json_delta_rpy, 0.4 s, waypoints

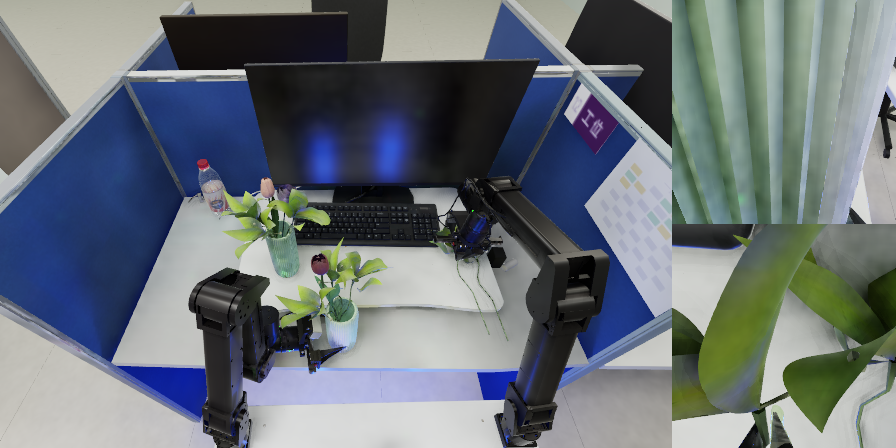R 377 -251 120, 3 8 -100, -2 -100 -8, 3. L 205 74 54, 15 -98 -14, -99 -15 1, 72. Camera -114 72 854, 64 0 -77, -2 -100 -2

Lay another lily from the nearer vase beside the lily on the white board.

{"right": {"position": {"x": -1.8, "y": -1.9, "z": -23.9}, "rotation": {"roll": -1.2, "pitch": 3.8, "yaw": -1.7}, "grip": 0.01}, "left": {"position": {"x": 1.1, "y": 1.0, "z": -1.9}, "rotation": {"roll": 0.5, "pitch": 0.4, "yaw": 0.8}, "grip": 0.74}}
